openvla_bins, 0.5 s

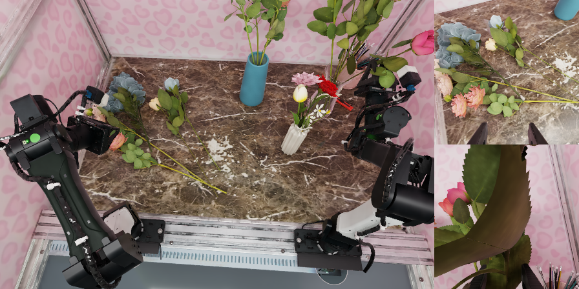R 448 -222 728, 7 -100 6, 97 8 21, 32. L -283 -41 684, 28 -24 93, 92 36 -18, 40. Camera 871, 0 -46 -89

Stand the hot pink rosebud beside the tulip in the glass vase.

128 129 128 128 128 128 79 128 128 128 128 128 128 112
